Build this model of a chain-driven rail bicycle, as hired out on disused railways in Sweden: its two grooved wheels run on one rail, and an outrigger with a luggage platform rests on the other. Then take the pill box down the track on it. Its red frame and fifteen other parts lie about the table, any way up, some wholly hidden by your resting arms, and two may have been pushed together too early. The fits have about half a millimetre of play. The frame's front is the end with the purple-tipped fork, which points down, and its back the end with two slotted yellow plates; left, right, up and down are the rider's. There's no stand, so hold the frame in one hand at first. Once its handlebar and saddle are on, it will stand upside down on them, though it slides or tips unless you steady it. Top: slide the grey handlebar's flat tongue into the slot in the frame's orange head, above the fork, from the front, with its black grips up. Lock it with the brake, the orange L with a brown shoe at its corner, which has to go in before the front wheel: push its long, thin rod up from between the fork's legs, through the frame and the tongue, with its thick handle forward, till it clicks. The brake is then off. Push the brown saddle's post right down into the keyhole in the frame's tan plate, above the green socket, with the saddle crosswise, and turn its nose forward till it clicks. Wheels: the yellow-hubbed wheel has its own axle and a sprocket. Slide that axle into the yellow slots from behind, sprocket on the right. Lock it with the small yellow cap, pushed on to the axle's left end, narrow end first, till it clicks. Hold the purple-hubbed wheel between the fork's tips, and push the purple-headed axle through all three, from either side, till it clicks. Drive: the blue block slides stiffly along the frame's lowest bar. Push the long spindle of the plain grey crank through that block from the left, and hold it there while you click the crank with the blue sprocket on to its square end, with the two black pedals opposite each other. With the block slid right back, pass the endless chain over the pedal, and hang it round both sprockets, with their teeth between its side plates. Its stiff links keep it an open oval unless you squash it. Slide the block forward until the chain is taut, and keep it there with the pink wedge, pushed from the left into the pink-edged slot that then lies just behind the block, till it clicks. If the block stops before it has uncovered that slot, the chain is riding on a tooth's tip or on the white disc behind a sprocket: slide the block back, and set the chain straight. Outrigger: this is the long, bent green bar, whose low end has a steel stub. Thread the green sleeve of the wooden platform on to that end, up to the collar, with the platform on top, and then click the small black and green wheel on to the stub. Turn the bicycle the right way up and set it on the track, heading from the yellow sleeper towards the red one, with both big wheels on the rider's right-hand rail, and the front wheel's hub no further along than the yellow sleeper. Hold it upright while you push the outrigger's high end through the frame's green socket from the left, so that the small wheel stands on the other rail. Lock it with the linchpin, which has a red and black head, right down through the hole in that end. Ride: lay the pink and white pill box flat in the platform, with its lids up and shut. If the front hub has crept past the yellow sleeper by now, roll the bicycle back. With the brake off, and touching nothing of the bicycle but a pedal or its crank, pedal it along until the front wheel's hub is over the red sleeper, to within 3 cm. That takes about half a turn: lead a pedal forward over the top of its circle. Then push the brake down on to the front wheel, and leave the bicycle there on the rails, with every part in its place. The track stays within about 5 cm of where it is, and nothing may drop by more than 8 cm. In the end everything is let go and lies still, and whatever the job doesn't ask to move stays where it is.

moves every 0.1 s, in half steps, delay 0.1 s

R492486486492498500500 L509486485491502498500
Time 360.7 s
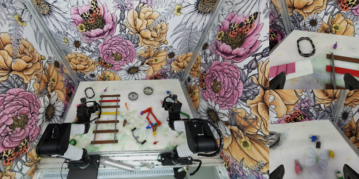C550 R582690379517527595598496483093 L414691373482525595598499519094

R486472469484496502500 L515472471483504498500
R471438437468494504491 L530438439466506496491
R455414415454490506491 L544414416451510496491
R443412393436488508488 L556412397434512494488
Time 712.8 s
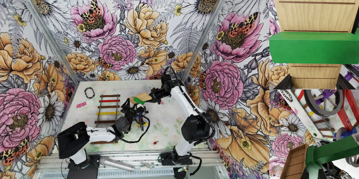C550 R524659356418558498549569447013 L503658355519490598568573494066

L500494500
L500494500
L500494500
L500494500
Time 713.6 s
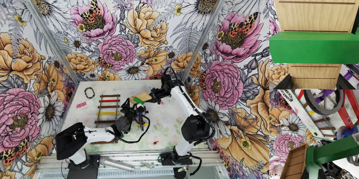C550 R524659356418557498549568446013 L503657354518492598567574494066

hold
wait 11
L500498500501500498528
L496500501501502498528
L496500501501502498525
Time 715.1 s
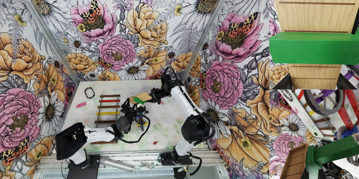C550 R524659356418557498549568446013 L503657354518492598567574494080

L494502502
L494500502
L494500502
L494500502
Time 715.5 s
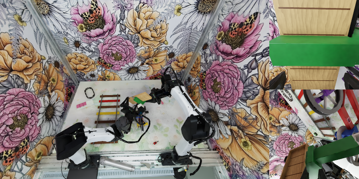C550 R524659356418557498548568445013 L504657354520492598566575493093

L494500502
L492500492
L490502484
L486504462
L475508444
L453514446495492503500
L433516457492488508500
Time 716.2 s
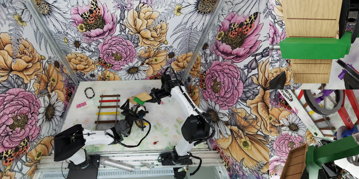C550 R524659356418557498548568445013 L505656348523491597566574491093

L397526483482480519500
L372542500473478532500
L351566506465476540494
L339590507458474546494
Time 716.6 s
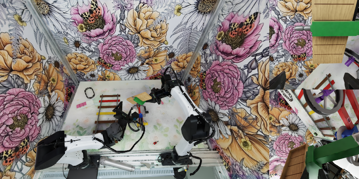C550 R524659356418557498548568445013 L491653343518496598564576491092

L341616494453476549493
L349632483447478551500
R488510493504498493490 L349638492441476551495
R474520488506494484490 L348638502436470548500
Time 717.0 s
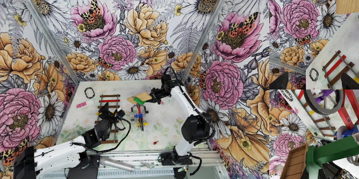C550 R524659356418557498549568446013 L467659343505514599553583486084

R446542475512490468490 L344638512429466545494
R425560468518488456490 L346628511426464540500
R417570466526492448490 L348606496425464528495
R419568474535496445490 L352594481424462518500
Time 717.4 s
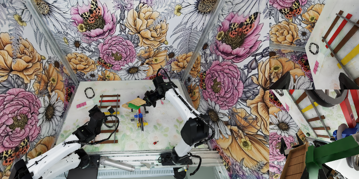C550 R514664348426567493563564455013 L442674347480542589542585469077

R439552495536504456490 L357592452421464506494
R455538512536510464490 L360590431417462499500
R482522527527516476490 L372584405416460489494
R497512536519516487490 L384578388418460480500
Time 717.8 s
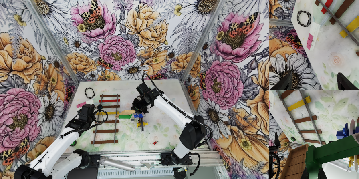C550 R502671340442581497578554469013 L417683344461567563550573453071

R503506536514514492490 L408568369422458469495
R502502531511512495490 L426560358426456461500
R501502527510510497490 L450558356436454453500
R500500525510510497490 L465558358443452447500
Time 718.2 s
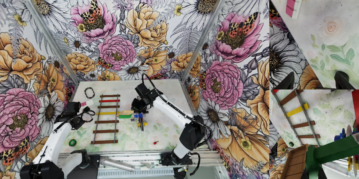C550 R502672342446584502579552469013 L399689329461588528573548451065

R499500521508508500490 L481572371459446445500
R499502513504506499490 L493582386473442443500
R500502506 L503588402486440446500
L513596408490440447500
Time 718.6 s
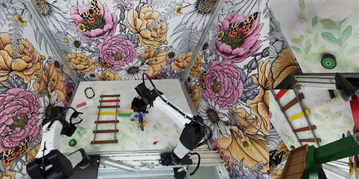C550 R502672345446584506579553468013 L391697312479597506594522474065

L521580430495452456500
L522562451497462466500
L525540469498478476500
L527530476495486481500
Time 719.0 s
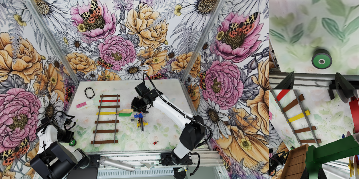C550 R502672345446584507578553467013 L390706304494600504600506498065

L527526476492492484500
L528526474488494485500
L528526472488494485500
L527526470486494485500
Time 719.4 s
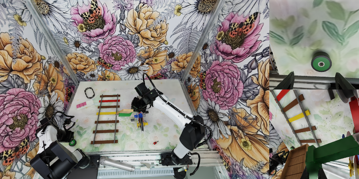C550 R502672345446584507578553467013 L390706305495600507600505499065

L524520473488494487500
L518510481492496492500
L511504487495498495500
L506502492
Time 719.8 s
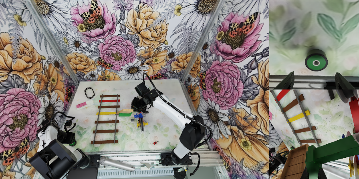C550 R502672345446584507578553467013 L392709302500600503600500502065

L503500497
hold
hold
hold
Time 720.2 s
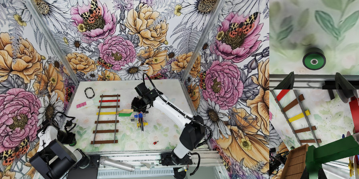C550 R502672345446584507578553467013 L393709301501600502600499502065

L498514499
L497526497
L497536497
L492534502
L487528507503502505500
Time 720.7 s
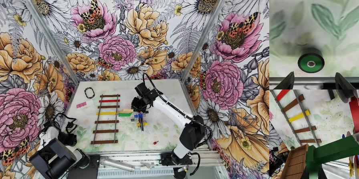C550 R502672345446584507578553467013 L395713300503600500600497503065

L486522508504502507500
L486520508504502507500
L487514507503502505500
L487514505503502505500
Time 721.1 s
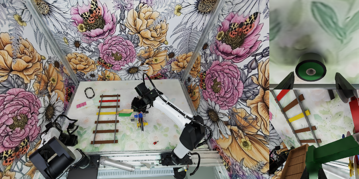C550 R502672345446584507578553467013 L394717300503600500600497503065

L487514505
L491516504
L491512506
L491506506
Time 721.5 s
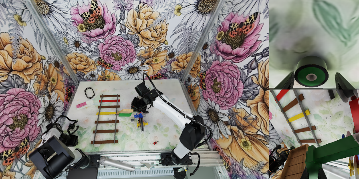C550 R502672345446584507578553467013 L394719300502600501600498503065

L489502507501502504493
L491502504501502504493
L493502504
L493500504
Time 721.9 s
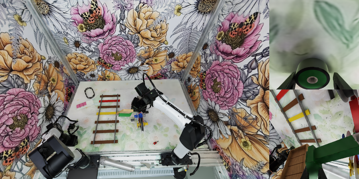C550 R502672345446584507578553467013 L394720300502600501600498503059

L495500503
L496500501
L496500499501502502460
L498500499500502500460
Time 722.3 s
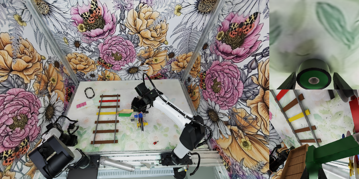C550 R502672345446584507578553467013 L393720300501600501600499503053

L500500500500502500460
L500500500500502500460
L500500500500500500460
hold
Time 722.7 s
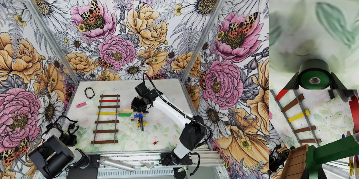C550 R502672345446584507578553467013 L393720300501600501600499502048

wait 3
L500490500
L500480500
L502458506502502499490
L504436514506504500490
L516414545523516500490
L537406569536526497490
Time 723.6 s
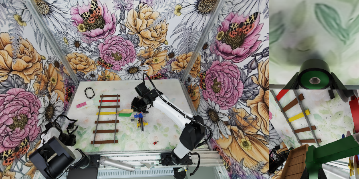C550 R502672345446584507578553467013 L393715301500600502600500501048

L571400589548540487490
L590396599558546483490
L607396600560552476490
L617398602563554473490
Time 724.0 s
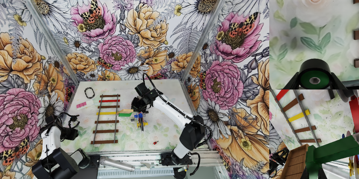C550 R502672345446584507578553467013 L401702313505597522598499481048

L631404598559556466490
L639406596558558462490
L645402588555558457490
L649396581554558453490
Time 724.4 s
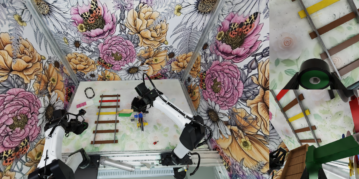C550 R502672345446584507578553467013 L421692325528588539587493452048

L655388563551558450490
L659386548546560447490
L654382526542558446490
L650380511537558445490
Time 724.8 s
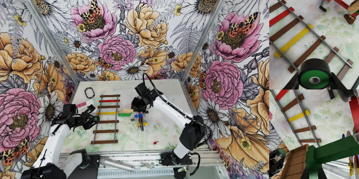C550 R502672345446584507578553467013 L443682331557572539566488426048

L628388498532552448490
L613394489529548453490
L590404487524540459490
L576410484521536463490
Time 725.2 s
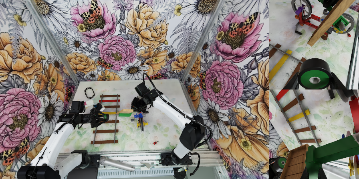C550 R502672345446584507578553467013 L461673330578556528543485411048

L557420489519528468490
L545428490518524473490
L532438496515516478490
L523444500513512480490
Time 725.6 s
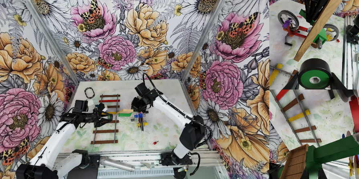C550 R502672345446584507578553467013 L468668327585548521532485406048

L519448501512510482490
L517450502512510484490
L515452502513508486490
L515452502513508486490
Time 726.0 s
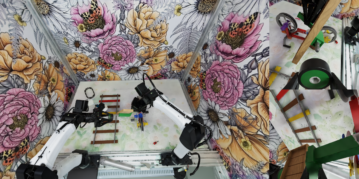C550 R502672345446584507578553467013 L469667327586547520530484406048

L513460501511508487490
L510472497508506490490
L505486497505504495490
L501494498
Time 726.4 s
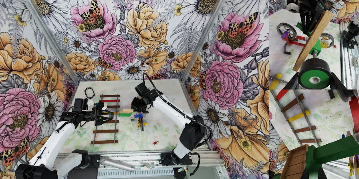C550 R502672345446584507578553467013 L471662328589541519526487404048

hold
hold
hold
L502500501500500500490
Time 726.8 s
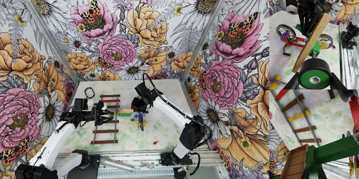C550 R502672345446584507578553467013 L471662327590540519526487404048

L507500504499502498490
L512502505
L514502507499504496490
L508506508
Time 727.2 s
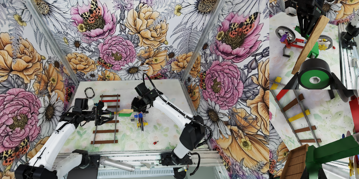C550 R502672345446584507578553467013 L472661327590539518524488404048

L504508507
L502510506
L501510504
L501510504
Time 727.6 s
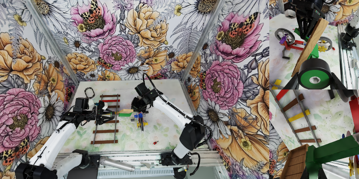C550 R502672345446584507578553467013 L473660328591538517523489403048

L501510504
L501510502
L500508500
L500506500
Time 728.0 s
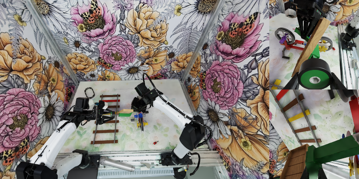C550 R502672345446584507578553467013 L473661328591538517523488404048

L499506498
L499506498
L499506498
L499506498
L499504498
L499504498
L500504500
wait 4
L500502500
L500504500
L500504500499498502490
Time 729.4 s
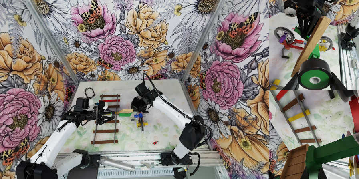C550 R502672345446584507578553467013 L473662328591538517523487404048

L500504500
L502502501
L503504503
L507506504
